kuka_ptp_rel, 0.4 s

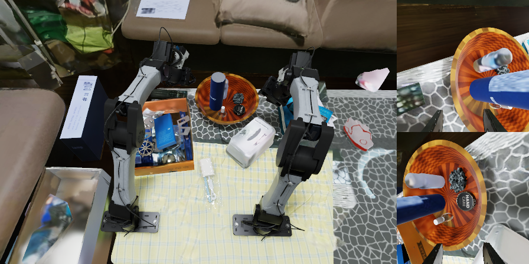R joints -12 106 95 -55 -24 19, 443 -252 179, 45 33 -83, -31 -81 -49, 42. L joints -12 126 114 -40 27 -6, 539 42 159, 45 -55 -71, -37 -83 41, 42. Camera -162 -22 899, 52 2 -86, 3 -100 -1

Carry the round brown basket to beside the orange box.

R: PTP_REL {A1 0.03, A2 0.18, A3 0.34, A4 -0.41, A5 0.26, A6 -0.08}
R: GRIP(42.7)
L: PTP_REL {A1 0.01, A2 0.05, A3 0.11, A4 -0.06, A5 0.07, A6 0.00}
L: GRIP(42.5)
